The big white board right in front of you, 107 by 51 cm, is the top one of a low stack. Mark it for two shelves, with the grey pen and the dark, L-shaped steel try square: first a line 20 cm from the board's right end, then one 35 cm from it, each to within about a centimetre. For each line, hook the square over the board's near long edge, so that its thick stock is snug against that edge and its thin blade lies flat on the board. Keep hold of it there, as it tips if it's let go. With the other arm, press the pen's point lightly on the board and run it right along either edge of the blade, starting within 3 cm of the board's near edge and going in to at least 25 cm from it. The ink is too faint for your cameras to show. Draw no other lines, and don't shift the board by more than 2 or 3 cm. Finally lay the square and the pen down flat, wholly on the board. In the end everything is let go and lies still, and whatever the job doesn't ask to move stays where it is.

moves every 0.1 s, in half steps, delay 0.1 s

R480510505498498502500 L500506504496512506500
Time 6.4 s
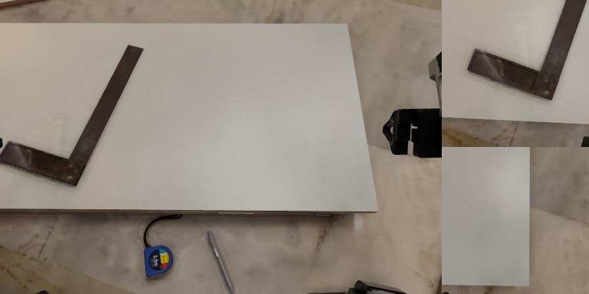C568 R578626307499588547600501500093 L398627301499589546600498505093

R461520512496494504500 L500514508493522510500
R437532514492492506492 L499520510491532514500
R425542514488494507492 L499520510491536516500
R431542512488496507495 L502520508491534516500
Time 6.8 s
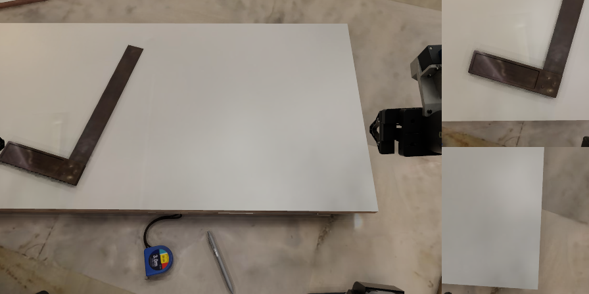C568 R569629308494589545600503506086 L398629303500590544600502494093

R431542508488498505493 L502520508491534516500
R432542504488500505493 L502520508491534516500
R424544502488498505500 L501520510491534516500
R448534501490502503500 L502516508493526512500
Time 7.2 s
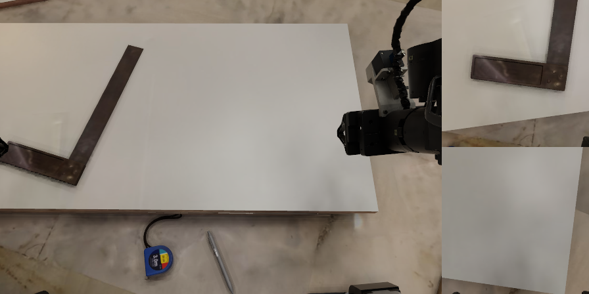C568 R557635309489591539599507512080 L398632304501592540597508479093

R448536497490502501494 L502516506491528512500
R442536493490500501494 L502516506491530512500
R427544486488496501500 L502520508491532512500
R449536489490500499500 L502514506493526510500
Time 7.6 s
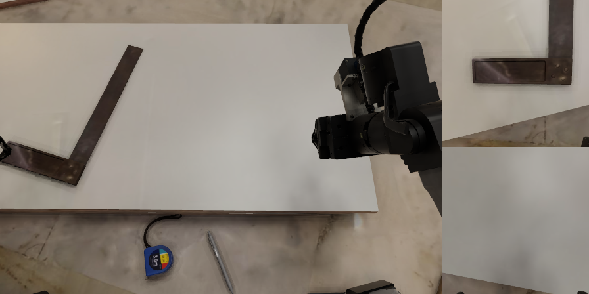C568 R546640308486593535598509515074 L398634305501593536593512466093

R451536485490502499494 L502514504493526510500
R447538481492502498494 L504516506491530510500
R431544472490498497500 L504520506491534512500
R451538479490500497500 L504516504491526510500
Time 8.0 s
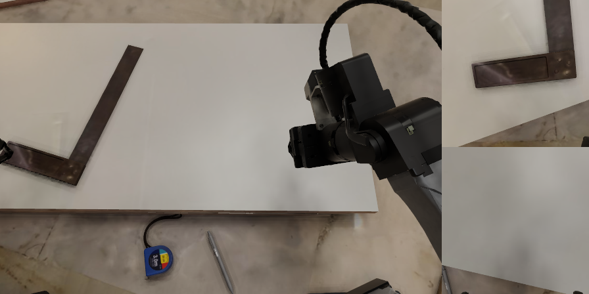C568 R536644305485594530598510519069 L398636307502594533588514455093

R455536477492502496493 L504514504493526510500
R451538473492500496493 L504516504491530510500
R438544460490496493500 L504520506489532509500
R456538471492500496500 L502518504492526508500
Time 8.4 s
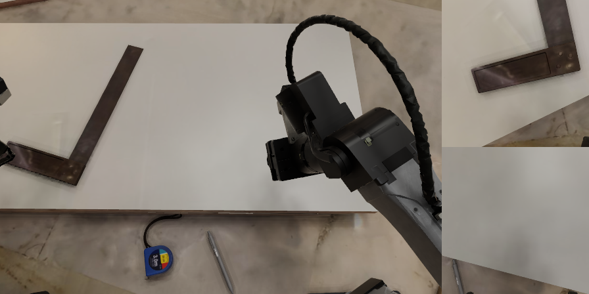C568 R528648301484595527597510521062 L399638307502595531582516445093

R462538468494502494494 L504516502492528508500
R460538462494502494494 L504514502494530508500
R447544451494498492500 L504518502492534508500
R462536464494500494500 L504518502492526506500
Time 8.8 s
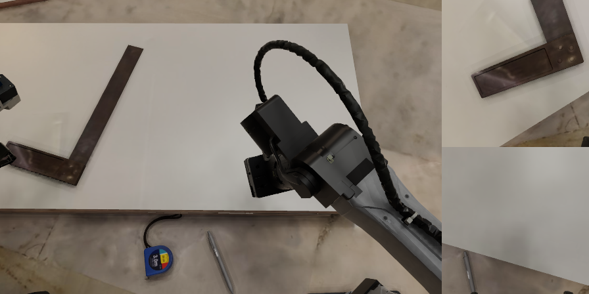C568 R518654294484596523596510526057 L399640308502596527572517433093

R468538462494502492494 L506518502492528506500
R468538456496502492494 L506520502490530507500
R459544442497498490500 L506522502490534507500
R473538454496498492500 L504520502490526505500
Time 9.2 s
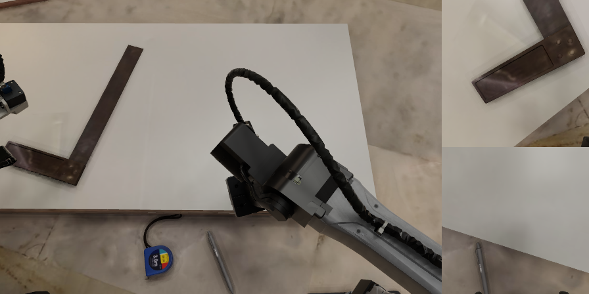C568 R510659286485597520595509529051 L399642310502597524563517424093

R479538455496500492493 L504518500492528506500
R479538451499500490493 L506518500490530505500
R472544436499498488500 L506522500490534507500
R479536449499500490500 L506520500490526505500
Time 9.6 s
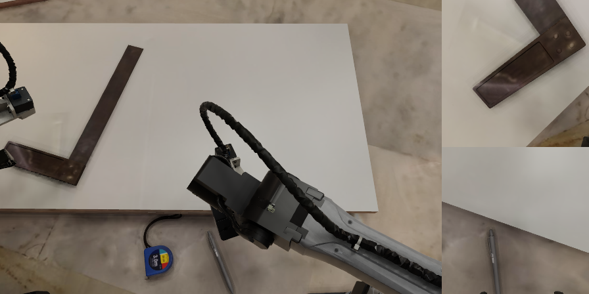C568 R504663278486597518594507533045 L399645310502598521552517416093

R487538451501502490494 L506518498490528505500
R489538447503502490494 L506520498490530505500
R486544431503498488500 L506522500490534505500
R493536450501500490500 L506518498490528503500
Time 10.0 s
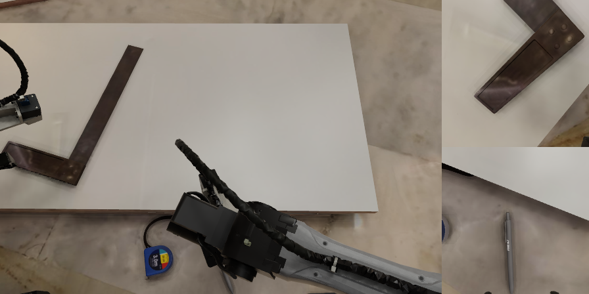C568 R500668268487598517593505537039 L399647311502598518540515410093

R500542464503502490500 L506522498488534503500
R504548470505504490500 L506526498488540505500
R507554478505504490500 L508532500486548507500
R507552486502502492500 L508534498484554507500
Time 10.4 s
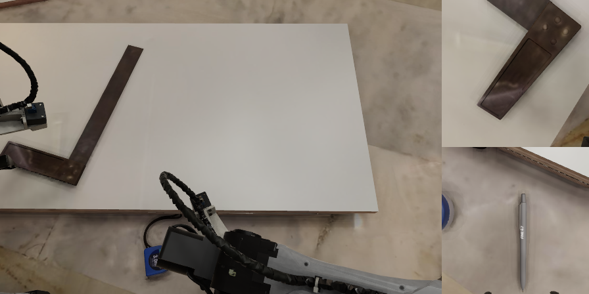C568 R498674261489598517592503538039 L400650312502599513524512404093

R508534502504504494500 L508534500484556505500
R508518506504504496500 L508534498484556505500
R510510505504502494500 L508534498484556505500
R514510503502502492500 L510534497484558503500
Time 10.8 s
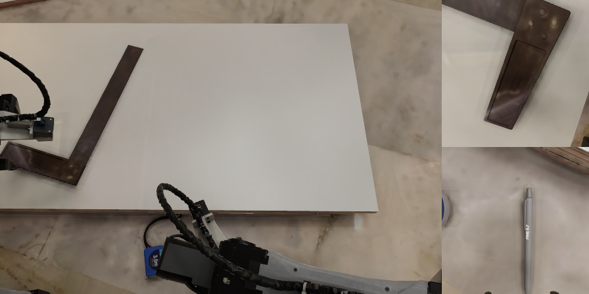C568 R497677261488598517592505538039 L401654313501600507499507400093

R516510503502502492500 L508538494484550503500
R518510503502502492500 L506538494486540501500
R518510503503502490500 L506536492488532501500
R518510503503502490500 L506530494490526499500
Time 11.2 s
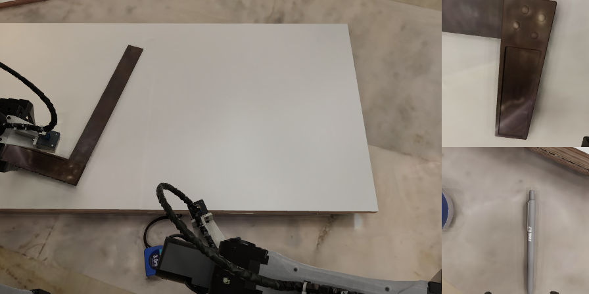C568 R497677261488598517592505538039 L401659314501600502479502402093

R518510503503502490500 L506526494492518500500
R518510503502502492500 L504526494492512500500
R516510503502502492500 L504526492494508500500
R518510503503502490500 L504526492494506500500
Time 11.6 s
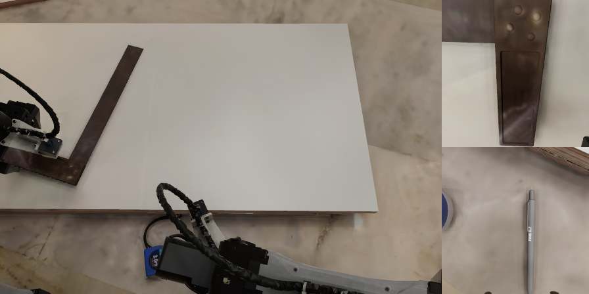C568 R497677261488598517592505538039 L401662314501600501473502404093

R518510503503502490500 L506520492494504500500
R518510503503502490500 L506510492494504500500
R518510503503502490500 L506504492494504500500
R518510503502502492500 L505504490494502498500
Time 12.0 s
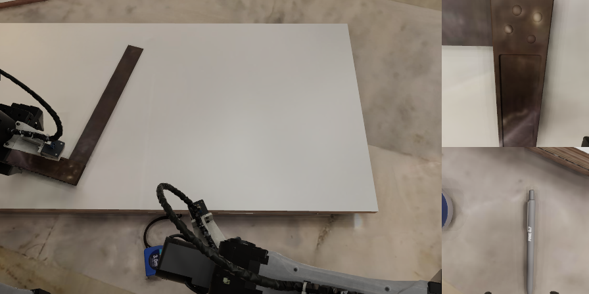C568 R497677261488598517592505538039 L401664314500600501472501404093

R516510503502502492500 L505504490494502498500
R518510503502502492500 L505506490494502498500
R518510503503502490500 L505504490494502498500
R518510503503502490500 L505504490494502498500
R518510503503502490500 L505504488494502498500
R518510503503502490500 L505504488494502498500
R518510503503502490500 L505504488494502498500
R516508503502502492500 L505504488494502498500
R516508501502502492500 L505506488492502498500
R516508501502502492500 L505504488494502498500
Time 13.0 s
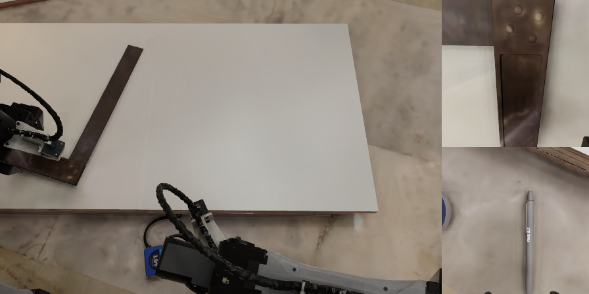C568 R497677261488598518593504537039 L401664315500600501472501404093

R514508501502502492500 L505504488494502498500
R514508501500502492500 L505504490494502498500
R514508499500500492500 L505504490494502498500
R514508499500500494500 L505504490494500498500
R514506499500500494500 L505504490494500498500
R514506499500500494500 L505504490494500498500
R514506499500500494500 L505504490494500498500
R514506499500500494500 L505504490494500498500
R514506499500500494500 L504504492
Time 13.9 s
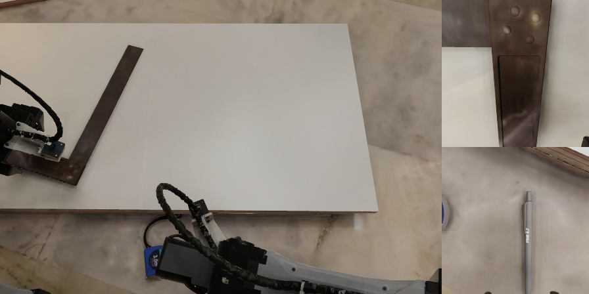C568 R497678261489598518593504537039 L401664314500600500471501404093

R512506501500500494500 L504504494
R510504501 L504502496
R508502500
R508502500
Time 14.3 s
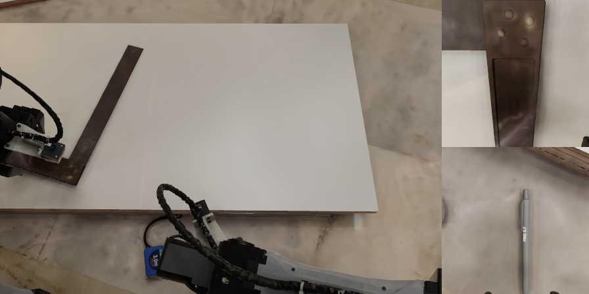C568 R498678261490598518593503537039 L402665313501600499471499404093

R508502500
R506502500
R506502500
R506500500
R506500500
R506500500
R506500500
R504500500
R504500502
hold
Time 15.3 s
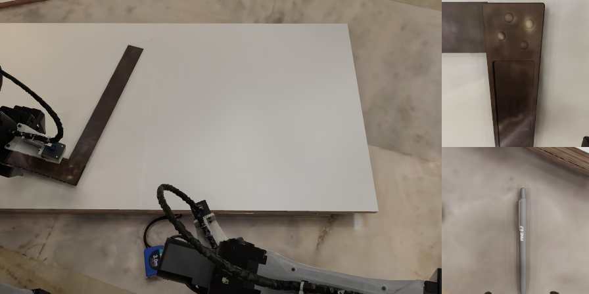C568 R499678261491598518593502537039 L402665313501600499471499404093

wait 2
R504520502 L502514500
R504538502 L506530500
R506562502 L510546501
R498566504 L512546507
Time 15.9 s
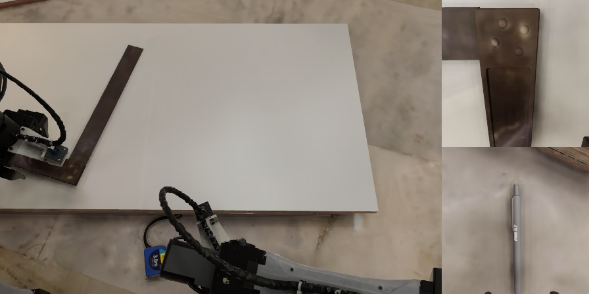C568 R501683261494598518593499537039 L403669311502600495470496405093

R490556505502498506500 L507536514508500502500
R484544505504496508500 L503528518510498503500
R480536507503496510500 L501522518510498503500
R482532507504496508500 L499522514510498503500
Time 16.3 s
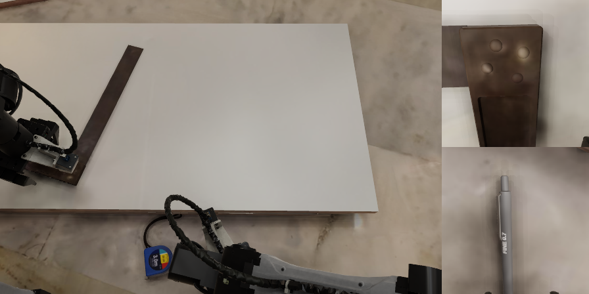C568 R502692260494598518593499537039 L405675311502600495470496405093

R484522507502498506500 L497512514508498502500
R484518505502498506500 L497512514508498502500
R486516505502498506500 L495510514508498502500
R492520504 L495514512506498502500
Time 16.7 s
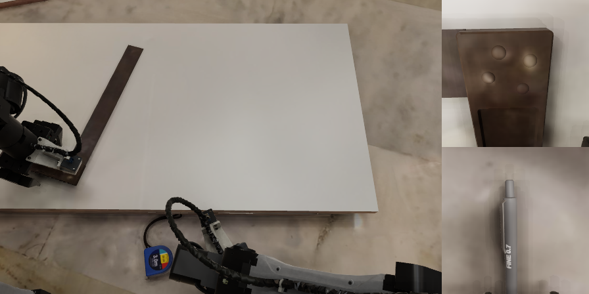C568 R501695261492598518593500537039 L405678312502600496470497405093

R492520504 L495516510506498502500
R492518504 L495516510506498502500
R490518503 L495520510
R492514504 L495512510
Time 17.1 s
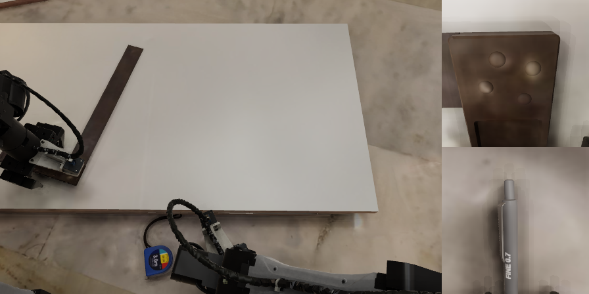C568 R501698261492598518593500537039 L405681311501600496470497405093

R492510504 L495506512
R492506504 L495504510
R494506504 L496504508
R496506504 L496504506
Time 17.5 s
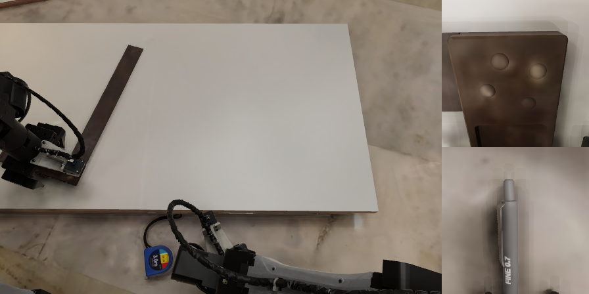C568 R501699261492598518593500537039 L405681312501600498470498405093

R496506502 L496504506
R496506502 L496502506
R496506502 L496502506
R496506504 L496502506
R496506502 L496502506
R496506502 L496502506
R496506502 L498502506
R496506502 L498502504
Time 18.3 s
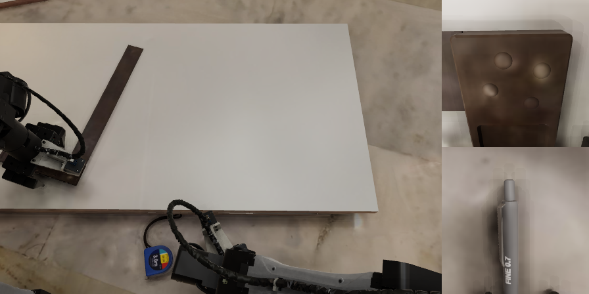C568 R501699261492598518593500538039 L405681312501600498470499405093

R496506504 L498502502
R496506502
R496506502
R496506502
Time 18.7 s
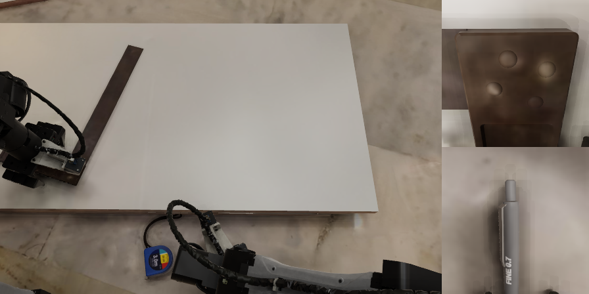C568 R501699261492598518592500538039 L405681313501600499471499404093

R496506502
R496506502
R496506502
R498506502
R498506502
R498504502500500500486 L498500500500500500479
R498504502500500500486 L498500500500500500479
R500504500500500500468 L500500500500500500460
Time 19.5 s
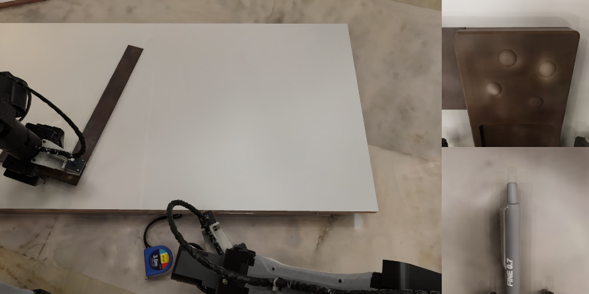C568 R501699261491598519592501538026 L405682313501600499471499404073

R500504498498500500475 L500500500500500500460
R502504498498500498491 L500500500500500500460
R504504496496500498492 L500500502502500498460
R504504496496500498492 L500500502502500498460
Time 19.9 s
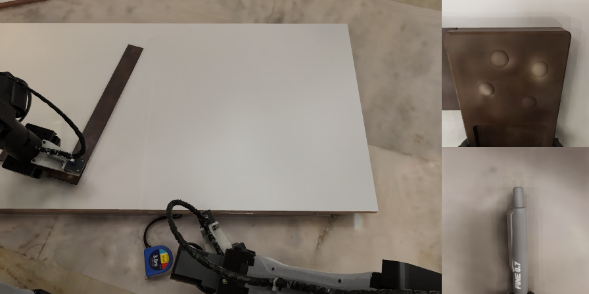C568 R500698261491598520592501538009 L405682312500600498471498404050

R504504496 L500500502502500498460
R504484496 L500482502
R504464496 L500464504506500498490
R502420498 L518442503510498497490
R500378498 L534420502514496495490
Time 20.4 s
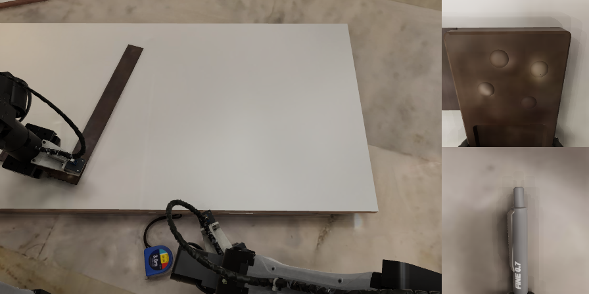C568 R501697261493598519592499539009 L405681312501600498471498404050

R502360504500496504492 L548422501514494495490
R516366507498492502492 L556428501514492497490
R534386508496488496492 L560436509518490497490
R536424502496490494492 L541442516520490497490
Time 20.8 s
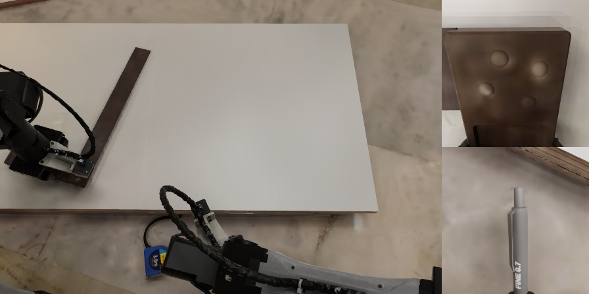C568 R499678264489597520592502540009 L413679310501600495472495404050

R545444517496478496492 L543444519520490497490
R558456533496466498492 L549444517520488495490
R552460537498466500492 L545444517520488495490
R554470537498458500492 L555444515520488495490
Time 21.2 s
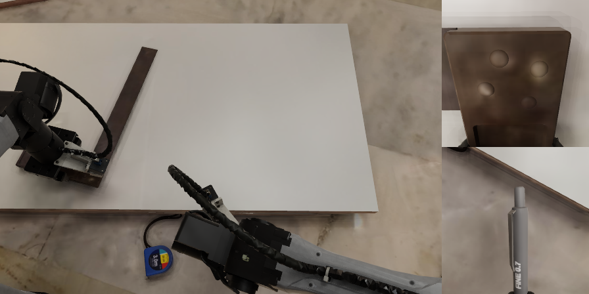C568 R506673271490598519588500547009 L420679309501600495475495403050

R554482537498448500492 L559446515522486495490
R545486527498454500493 L551446517522488495490
R546484535500452502492 L557446517520488495490
R544482539500446504492 L559446517520484495490
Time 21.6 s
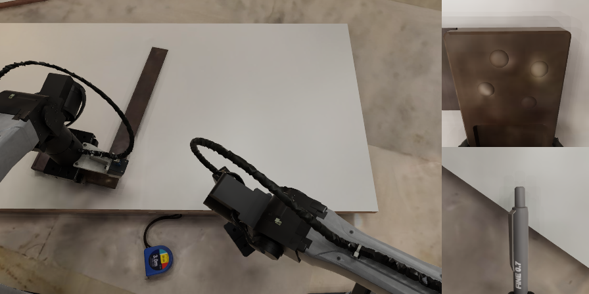C568 R515673279490598517579498561009 L428678308500600495478495403050

R536482528500452506492 L551446519520486495490
R540482536500450506492 L559446521522486495490
R540482536500444506492 L565448524522484495490
R530482528500450508492 L555450525520486495490
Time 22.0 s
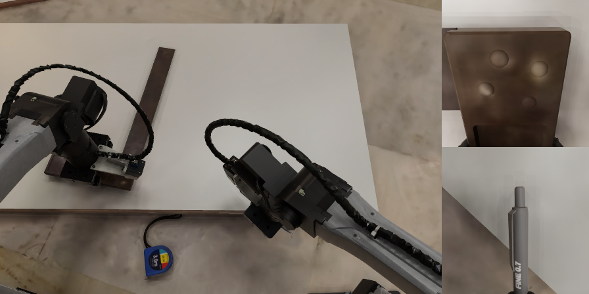C568 R523673286488598514568498574009 L436678306500600495482495402050

R534482536500448508492 L561452526520486495490
R532482540500444508492 L561456526518484495490
R522480535500450508492 L553462525516486495490
R528478542502450508492 L557464523514486495490
